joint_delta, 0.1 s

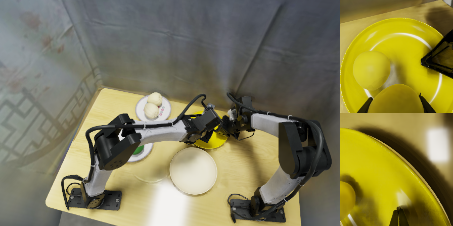R joints 10 101 51 -23 -24 35, 329 -182 17, 21 46 -86, -30 -81 -51, 0. L joints -59 118 86 -25 -17 -28, 303 -103 73, 52 -29 -80, -45 -89 3, 49. Camera -129 24 855, 54 2 -84, 6 -100 1

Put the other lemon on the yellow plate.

R501508494496500496500 L502535478529504517493
